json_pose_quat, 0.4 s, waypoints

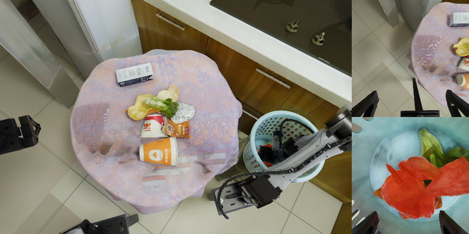R 103 -464 -227, 11 4 -99, -48 -87 -9, 80. L 276 294 300, 45 -1 -89, -1 -100 0, 93. Camera 41 -23 806, 33 -9 -94, -26 -97 0
{"right": {"position": [0.103, -0.464, -0.227], "rotation": [0.035, -0.966, 0.252, -0.049], "gripper": 0.080}, "left": {"position": [0.276, 0.294, 0.300], "rotation": [0.003, 0.973, -0.002, 0.230], "gripper": 0.093}}

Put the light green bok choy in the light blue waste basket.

{"right": {"position": [0.091, -0.440, -0.076], "rotation": [0.071, -0.990, 0.123, 0.003], "gripper": 0.081}}
